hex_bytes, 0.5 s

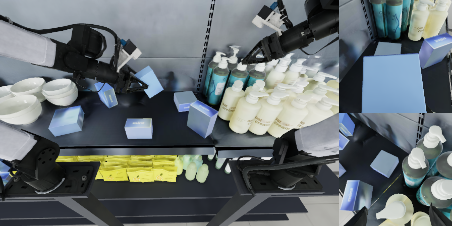R 264 164 451, -58 67 46, 71 14 69, 71. L -90 242 430, 85 44 29, 33 -1 -94, 44. Camera 404, 1 66 75, 100 -1 0

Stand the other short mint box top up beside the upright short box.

9506AD9A9A7F8C25623898C88108557948AF840A10
